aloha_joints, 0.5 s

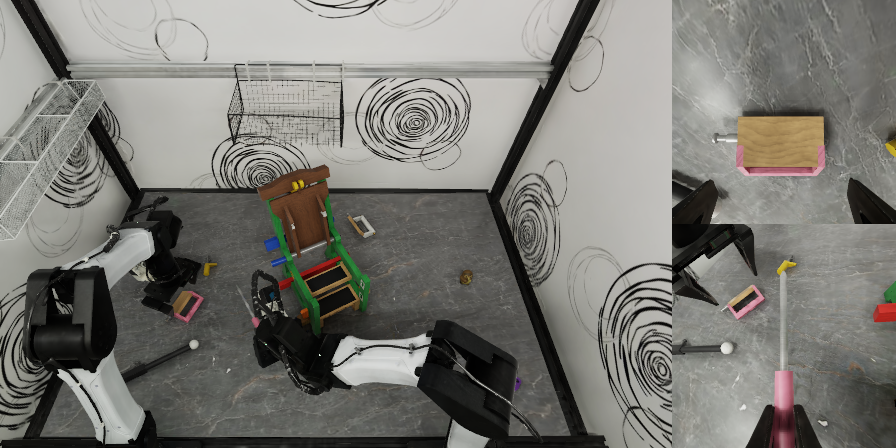R joints 65 99 53 8 15 31, 230 96 110, 56 59 -59, 54 -79 -28, 12. L joints 0 108 76 -58 -1 -68, 342 316 57, 1 1 -100, 93 -36 0, 92. Camera -125 -53 897, 64 -1 -77, -1 -100 1
[0.005, 1.893, 1.326, -1.011, -0.021, -1.188, 0.98, 1.133, 1.721, 0.920, 0.143, 0.260, 0.548, 0.13]

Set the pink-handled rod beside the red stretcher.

[0.005, 1.893, 1.326, -1.011, -0.021, -1.188, 0.99, 1.071, 2.008, 1.148, -0.061, 0.363, 0.439, 0.00]
